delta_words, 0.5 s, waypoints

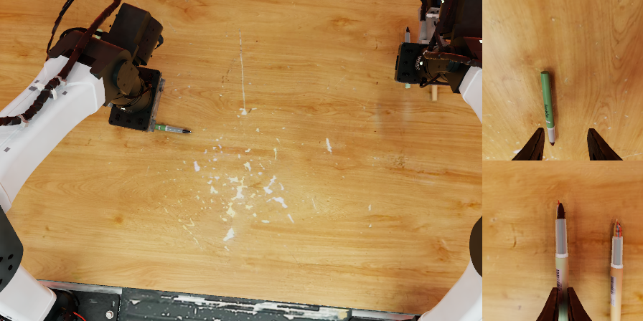R 317 722 319, 2 92 38, 100 1 -7, 10. L -169 705 225, 5 100 7, 20 -7 98, 44. Camera 754, 0 98 18, 100 0 0

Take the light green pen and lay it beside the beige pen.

R right 6 down 17 near 17 tipnear 4 close 10 L left 11 down 12 near 15 tipnear 4 ccw 2 tipleft 3 open 1
